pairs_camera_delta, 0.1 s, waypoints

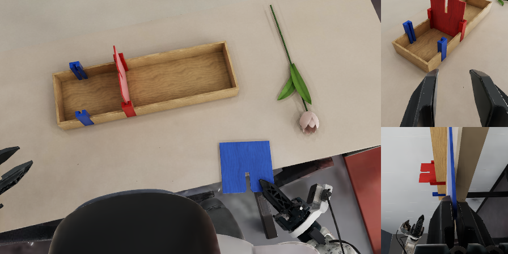R 146 115 675, -68 -70 21, 0 29 96, 3. L -288 53 567, 63 -54 56, 74 64 -20, 31. Camera 682, 0 -29 -96

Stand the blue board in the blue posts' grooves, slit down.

R: position x=+0 y=-10 z=-36 rotation rx=-0.2 ry=+0.7 rz=-0.1 grip=-3 | L: position x=-1 y=+0 z=+0 rotation rx=+0.0 ry=-0.2 rz=-0.2 grip=+1
